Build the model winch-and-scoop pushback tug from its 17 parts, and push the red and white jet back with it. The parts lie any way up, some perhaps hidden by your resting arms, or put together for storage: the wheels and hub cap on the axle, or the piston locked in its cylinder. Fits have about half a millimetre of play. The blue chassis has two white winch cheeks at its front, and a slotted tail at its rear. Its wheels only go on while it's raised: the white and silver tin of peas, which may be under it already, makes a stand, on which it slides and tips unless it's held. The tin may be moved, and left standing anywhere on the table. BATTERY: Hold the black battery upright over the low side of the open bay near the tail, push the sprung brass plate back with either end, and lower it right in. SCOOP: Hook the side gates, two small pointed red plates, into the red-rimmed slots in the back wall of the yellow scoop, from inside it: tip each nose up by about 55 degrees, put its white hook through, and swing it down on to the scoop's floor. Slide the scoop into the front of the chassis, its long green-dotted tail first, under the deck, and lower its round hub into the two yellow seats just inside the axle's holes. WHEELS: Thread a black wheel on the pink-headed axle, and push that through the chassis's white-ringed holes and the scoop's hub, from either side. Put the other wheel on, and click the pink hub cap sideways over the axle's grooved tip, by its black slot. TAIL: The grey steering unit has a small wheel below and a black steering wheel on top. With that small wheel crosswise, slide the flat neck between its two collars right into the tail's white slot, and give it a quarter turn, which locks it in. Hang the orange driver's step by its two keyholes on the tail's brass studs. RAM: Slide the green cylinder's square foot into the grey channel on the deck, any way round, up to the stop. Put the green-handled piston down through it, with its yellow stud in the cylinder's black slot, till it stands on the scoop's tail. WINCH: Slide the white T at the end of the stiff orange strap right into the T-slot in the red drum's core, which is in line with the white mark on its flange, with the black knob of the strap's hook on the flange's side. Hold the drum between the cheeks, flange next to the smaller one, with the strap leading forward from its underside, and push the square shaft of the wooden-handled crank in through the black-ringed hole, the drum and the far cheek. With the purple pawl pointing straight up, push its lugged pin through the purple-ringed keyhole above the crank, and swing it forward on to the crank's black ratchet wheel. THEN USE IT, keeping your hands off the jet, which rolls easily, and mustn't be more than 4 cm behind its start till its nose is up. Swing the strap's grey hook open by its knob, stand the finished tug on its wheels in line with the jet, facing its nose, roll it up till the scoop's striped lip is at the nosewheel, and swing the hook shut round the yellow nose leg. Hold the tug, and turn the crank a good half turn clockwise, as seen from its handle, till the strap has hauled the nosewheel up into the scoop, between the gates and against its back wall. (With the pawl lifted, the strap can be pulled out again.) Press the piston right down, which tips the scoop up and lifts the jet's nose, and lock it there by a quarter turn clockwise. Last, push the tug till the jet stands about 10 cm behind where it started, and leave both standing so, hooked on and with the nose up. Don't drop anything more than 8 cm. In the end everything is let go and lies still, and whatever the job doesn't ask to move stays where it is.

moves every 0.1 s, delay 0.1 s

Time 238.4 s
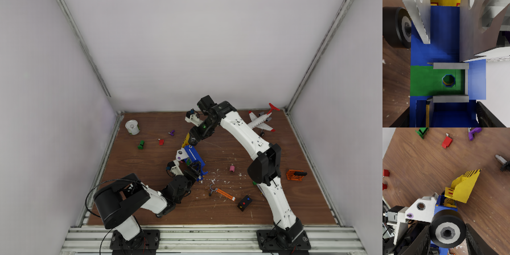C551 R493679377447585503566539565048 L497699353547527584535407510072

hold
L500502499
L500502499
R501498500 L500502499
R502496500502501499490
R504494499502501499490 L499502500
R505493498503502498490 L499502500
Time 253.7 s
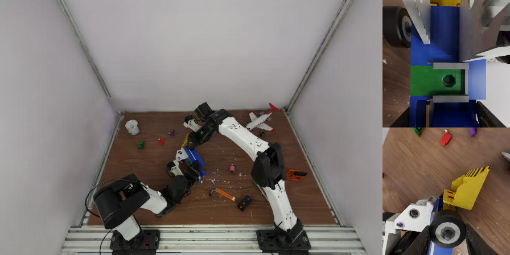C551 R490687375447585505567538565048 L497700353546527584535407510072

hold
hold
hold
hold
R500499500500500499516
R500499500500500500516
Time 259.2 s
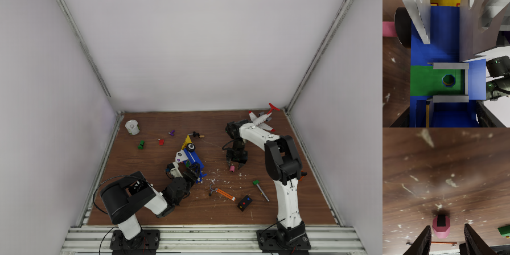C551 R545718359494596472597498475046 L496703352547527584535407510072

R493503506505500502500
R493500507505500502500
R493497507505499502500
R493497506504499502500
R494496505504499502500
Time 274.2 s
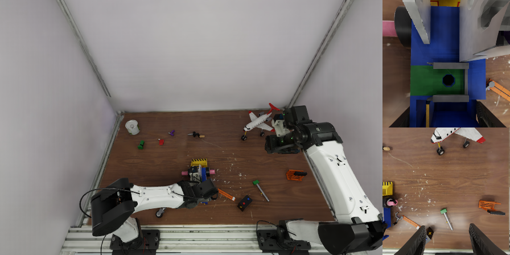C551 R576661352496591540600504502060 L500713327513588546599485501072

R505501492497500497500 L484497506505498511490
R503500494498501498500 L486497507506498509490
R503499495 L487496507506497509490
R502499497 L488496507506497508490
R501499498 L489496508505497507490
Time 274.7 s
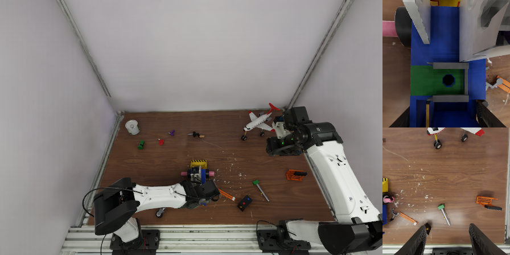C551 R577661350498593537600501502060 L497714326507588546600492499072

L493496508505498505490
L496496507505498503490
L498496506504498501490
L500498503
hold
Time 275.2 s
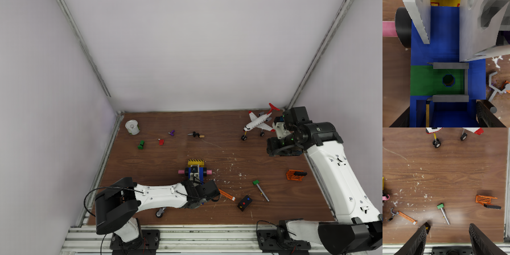C551 R577661350499593537600501501060 L496713328502587550600497501072

hold
hold
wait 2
L501502501
L501505501
L501508502501499500490
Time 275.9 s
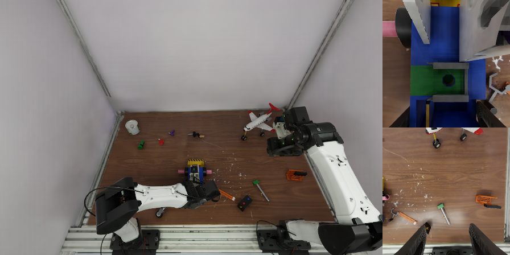C551 R577661349499593537600501501060 L496713328502586550600497501072

L502510502
L501508501
L500506500
L499503500
L499503499
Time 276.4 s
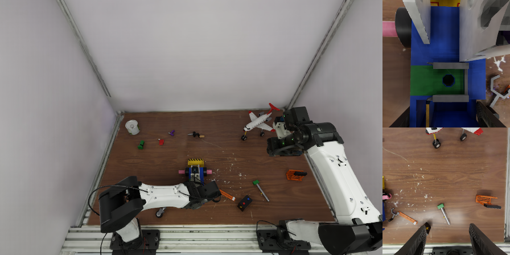C551 R577661349499593537600501501060 L496715329501586551600497502072

L498503499
L498504499
L498504499
L497504498
L497503498
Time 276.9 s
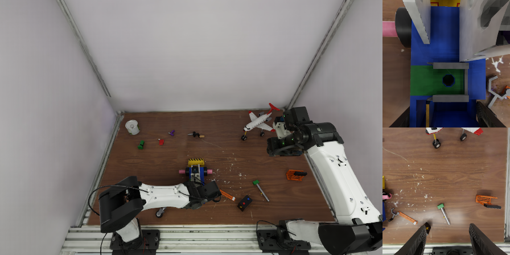C551 R577661349499593537600501501060 L497715329502586551600496502072

L497502499
hold
hold
L499500499500500500516
L500500499500500500516
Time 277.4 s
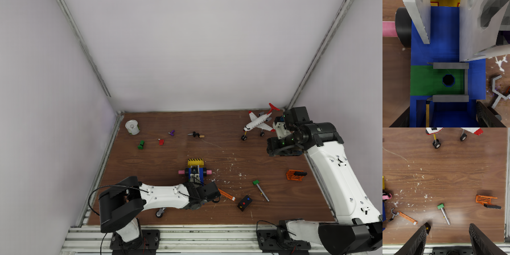C551 R577661350499593537600501501060 L496715329501585552600497503075

L500501498499500500512
L499504494496501501500
L499504493495501501500
L499504493495501501500
L499504493495501501500
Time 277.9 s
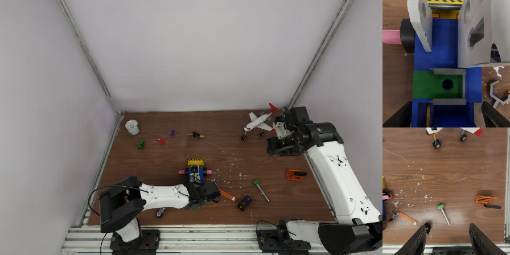C551 R577661350499593537600501501060 L496715330501584555600497503087

L500503494496501500500
L501502496
L501501498
hold
hold
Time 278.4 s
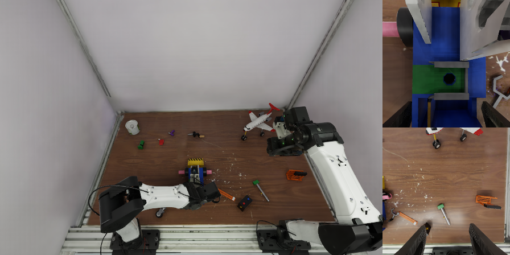C551 R577661350499593537600501501060 L496716329501586551600497502087

hold
hold
L500491496
L500483491
L493474485500499500500
L485468483499498500500
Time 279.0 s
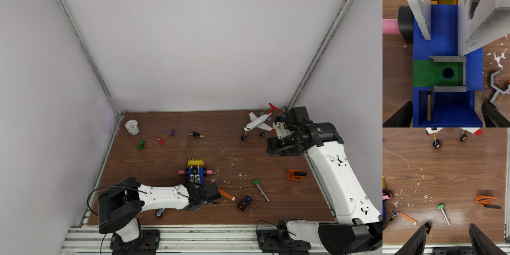C551 R577661350499593537600501501060 L496713327502586551600497502087

L461475488495494501492
L441485494492491501492
L422498498488489502484
L410508501486488503484
L411511500484490503484
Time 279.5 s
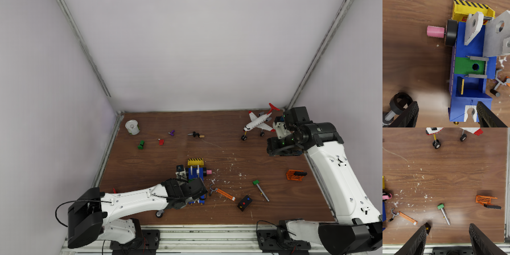C551 R577661350499593537600501501060 L476703325501589545598491516067

L415510498483493502484
L419510496483495502484
L421511494482497501484
L424512492481500500484
L427512492481501498487
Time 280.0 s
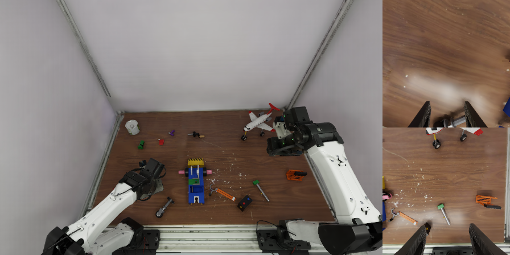C551 R577661350499593537600501501060 L443703328494595531592493539040

L430510494482503496493
L432506499484504495500
L432502505488504495500
L431501507489503495500
L441502506491503496500
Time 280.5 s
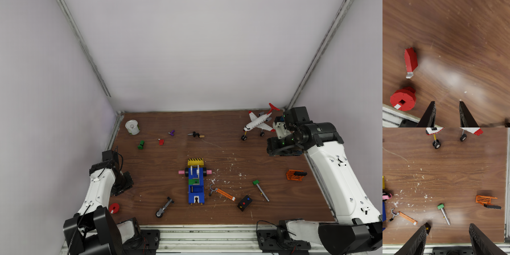C551 R577661350499593537600501501060 L408706327496600507584500555030

L451503505492503496500
L474503500495504497500
L489502498497504497500
L499502496498504498500
L500502497498503498500
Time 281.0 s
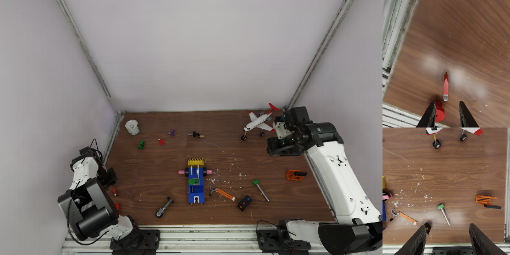C551 R577661350499593537600501501060 L395706329498600501584501554030

L499502498
L499502498
L499503498
L500502499
hold
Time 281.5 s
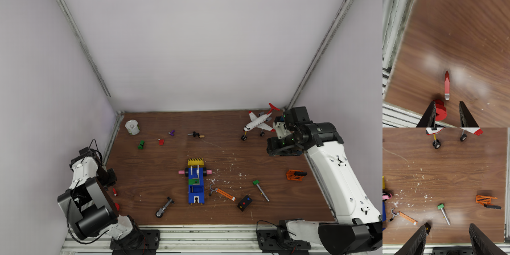C551 R577661350499593537600501501060 L395706329499600500585501552030

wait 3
L500510500
L500518500
L500521500
L500523499
L499520500
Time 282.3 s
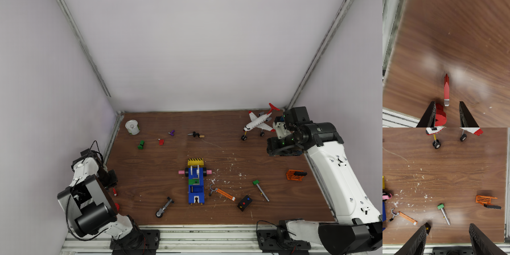C551 R577661350499593537600501501060 L395710328500600499585500552030

L499518500
L499516500
L499514500
L500513499
L501514498
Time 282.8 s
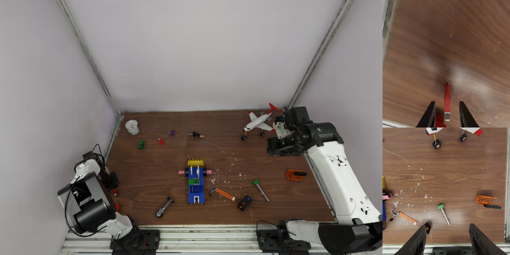C551 R577661350499593537600501501060 L395715329500600499585500552030

L501513498
L501511498
L501508498
L501506498
L502506497
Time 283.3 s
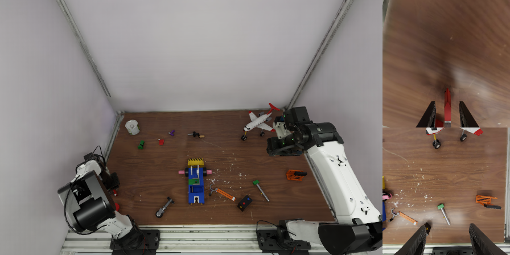C551 R577661350499593537600501501060 L395717329500600500585500552030

L502506497500499499492
L502506497500499499492
L502504497500499500484
L501502499500500500485
L500501500500500500488
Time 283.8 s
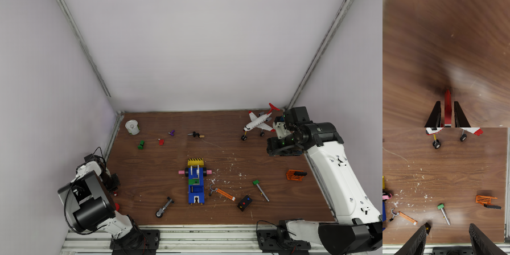C551 R577661350499593537600501501060 L395718328501600499585500553013

L500500501500500500492
L500500501500500500493
L500500501500500500495
L500500501500500500495
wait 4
L501490500
L501481499
L509464497
L519449494
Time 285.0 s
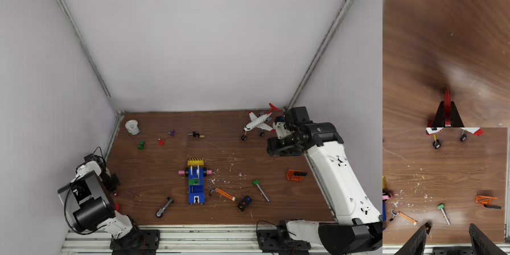C551 R577661350499593537600501501060 L395717328501600499585500553007

L536439488
L550437483501500500493
L562448483503503498493
L568458486506505496493
L574472495512509495493
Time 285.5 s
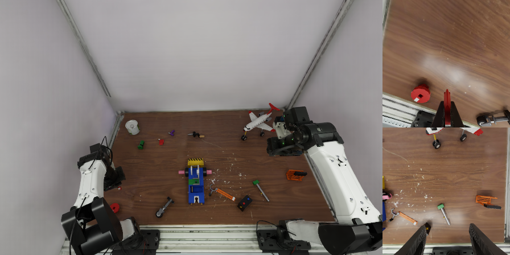C551 R577661350499593537600501501060 L411696328498600506588498547007

L576480504518512494493
L577487510521514494493
L575490516524513494493
L574489523526513494493
L572487528529511494493
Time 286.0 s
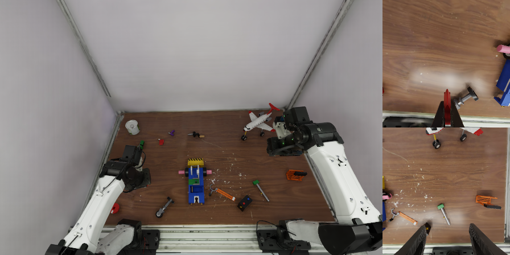C551 R577661350499593537600501501060 L447690329511595528598484514007

L570483533531511494493
L571481536533511493493
L573478538534511492493
L575478539534512492493
L577475539534513491493
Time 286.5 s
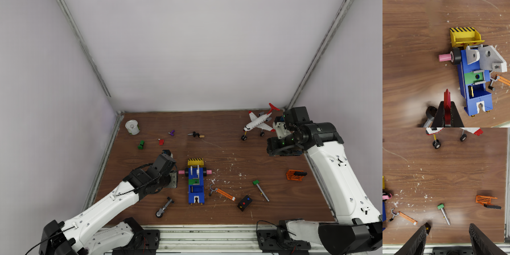C551 R577661350499593537600501501060 L474689335525584548597480485007

L578471539535514490493
L580469538536516490493
L582466536537518490493
L583463534537519489493
L589459531537521487493
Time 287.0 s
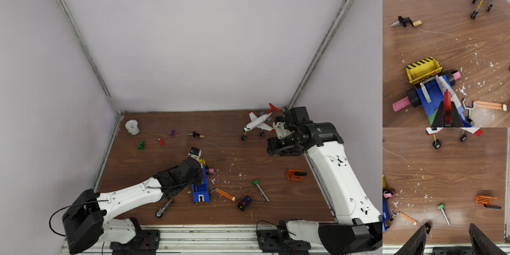C551 R577661350499593537600501501060 L502690346541565564589487457007

L591457528535522485493
L590459526533522485493
L580479521527517486493
L571497517521513487493
L563514511515510488493
